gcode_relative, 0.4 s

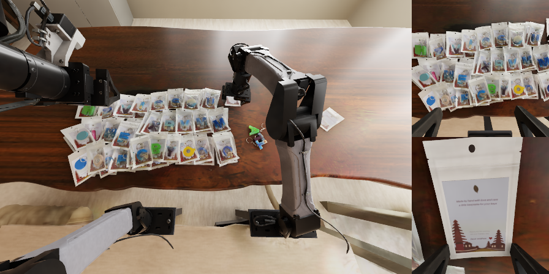R 489 -98 20, 8 4 -100, -7 -100 -4, 76. L 273 277 310, 47 1 -88, 0 -100 0, 92. Camera 53 21 567, 42 1 -91, 2 -100 0

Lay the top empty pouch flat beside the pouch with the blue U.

T1 G91 G1 X0.0 Y0.8 Z-1.0 A0.0 B0.0 C0.0 S71.2
